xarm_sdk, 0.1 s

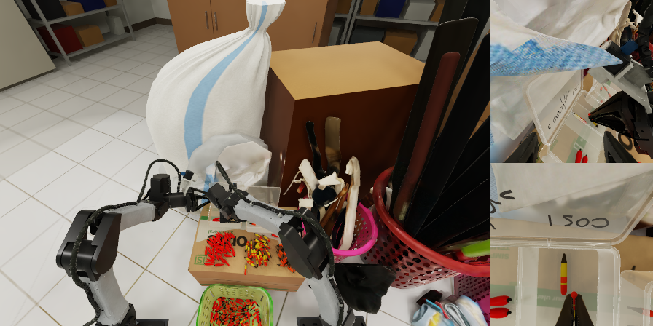R 374 -5 28, 45 -2 -89, 2 -100 3, 4. L 417 103 93, 30 -91 -29, -79 -40 46, 60. Camera -91 -52 800, 70 0 -71, -1 -100 -2
right.set_servo_cartesian([373.8, -4.6, 28.1, 178.3, -26.8, 1.7])
right.set_gripper_position(38)
left.set_servo_cartesian([417.2, 103.5, 93.1, 121.6, -56.9, -9.1])
left.set_gripper_position(543)

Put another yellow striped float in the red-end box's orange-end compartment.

right.set_servo_cartesian([379.5, -2.8, 29.2, 179.8, -27.0, 1.4])
right.set_gripper_position(0)
left.set_servo_cartesian([417.4, 103.5, 93.2, 121.6, -57.1, -9.1])
left.set_gripper_position(546)
